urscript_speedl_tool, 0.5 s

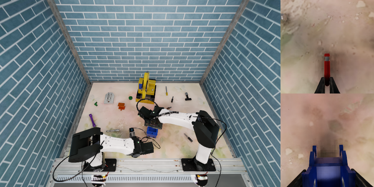R 103 796 380, 10 94 32, 97 -3 -23, 74. L -42 840 255, -11 87 49, 98 2 20, 9. Camera 874, 1 77 64, 100 -1 0

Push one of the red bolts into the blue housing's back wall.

speedl(in_tool([-0.013, -0.067, 0.026, 0.09, 0.00, -0.25]), a=5) # right
rq_move(82) # right
speedl(in_tool([-0.043, 0.012, -0.025, -0.12, 0.00, 0.20]), a=5) # left
rq_move(255) # left
